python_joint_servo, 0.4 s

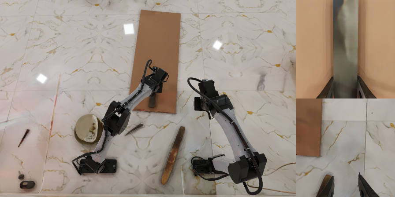R joints 16 82 73 -64 6 16, 300 -235 173, 32 0 -95, 0 -100 0, 37. L joints -37 140 116 -48 -12 -30, 458 3 25, 38 -3 -92, -9 -100 -1, 35. Camera -8 6 1112, 34 3 -94, 0 -100 -3
right.servo_j([0.282, 1.426, 1.277, -1.113, 0.098, 0.271])
right.gripper.move(0.037)
left.servo_j([-0.648, 2.443, 2.027, -0.830, -0.202, -0.516])
left.gripper.move(0.035)

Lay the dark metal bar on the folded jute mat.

right.gripper.move(0.038)
left.servo_j([-0.648, 2.433, 2.015, -0.822, -0.201, -0.519])
left.gripper.move(0.058)
